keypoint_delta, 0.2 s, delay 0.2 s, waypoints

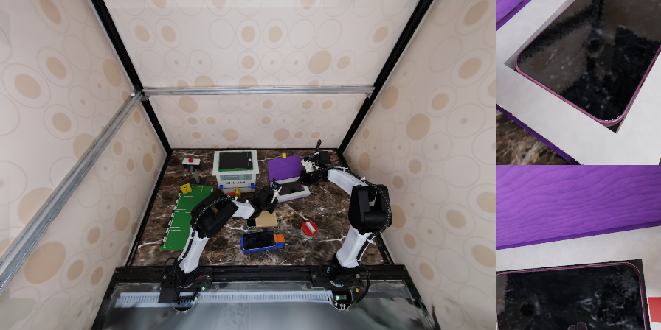R 276 800 563, -39 84 37, 92 38 10, 0. L 140 869 492, 53 62 57, 73 1 -69, 0. Camera 887, 0 76 64, 100 0 0

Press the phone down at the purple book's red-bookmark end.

R501500499498499502498499502 L501495502507493500508494500
